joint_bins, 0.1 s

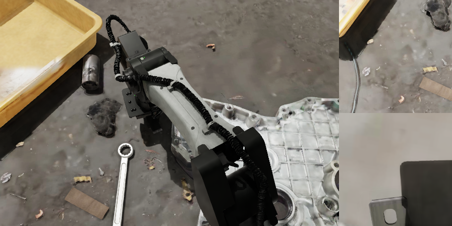R joints 31 149 133 -60 3 11, 483 48 14, 23 9 -97, 33 -94 0, 23. L joints 13 76 99 -84 7 12, 274 271 312, 48 -1 -87, -2 -100 0, 94. Camera 98 -18 699, 48 2 -88, 3 -100 0

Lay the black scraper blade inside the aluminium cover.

128 129 130 127 127 128 104 128 128 128 128 128 128 255
